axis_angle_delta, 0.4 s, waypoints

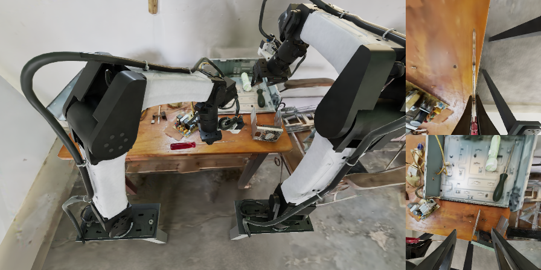R 407 -229 190, 34 13 -93, 14 -99 -9, 57. L 249 -42 60, -4 -9 -100, -99 -13 5, 4. Camera -81 5 560, 58 -4 -81, -4 -100 2

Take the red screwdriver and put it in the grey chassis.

right gripper: 5.8
left position: 0.8 -0.5 2.4; rotation: -0.72 -0.68 -0.15 4.0; gripper: 0.0
